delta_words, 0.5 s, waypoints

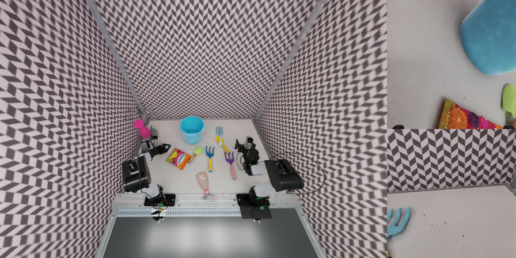R 376 750 490, 8 11 99, 100 2 -8, 93. L -236 801 475, 56 49 66, 76 -62 -18, 76. Camera 888, -1 77 64, 100 2 0

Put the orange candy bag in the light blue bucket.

L right 7 down 15 near 18 tipnear 18 cw 12 tipright 18 close 20
